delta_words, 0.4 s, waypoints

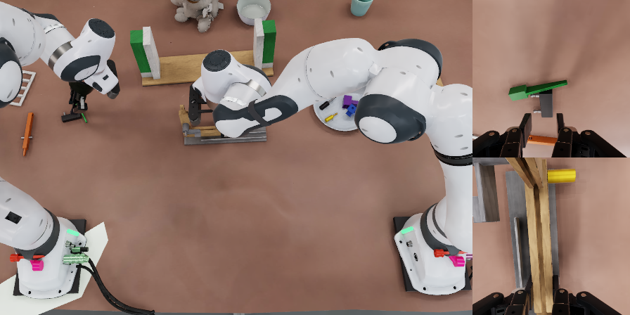R -42 1212 643, 1 100 0, -1 0 100, 24. L -516 1172 707, -48 87 -13, 27 0 -96, 34. Camera 1232, -1 91 41, 100 1 0

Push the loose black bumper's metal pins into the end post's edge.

R right 0 tipaway 0 close 24 L left 22 down 42 near 7 tipaway 0 open 1
